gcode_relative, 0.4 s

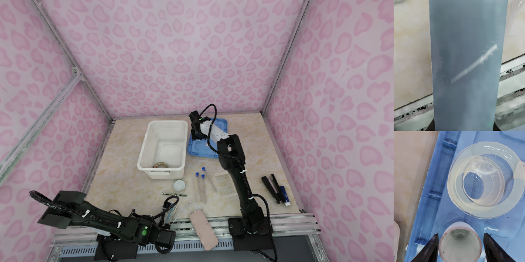R 512 -92 41, 36 4 -93, 11 -99 0, 56. L 14 101 22, 31 -13 -94, -40 -92 -1, 39. Camera -136 -77 896, 63 0 -77, -4 -100 -3

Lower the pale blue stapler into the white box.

T1 G91 G1 X-12.9 Y-1.5 Z48.5 A0.1 B0.5 C0.6 S55.0
T2 G91 G1 X8.3 Y0.3 Z72.1 A-0.4 B-2.7 C0.6 S28.0
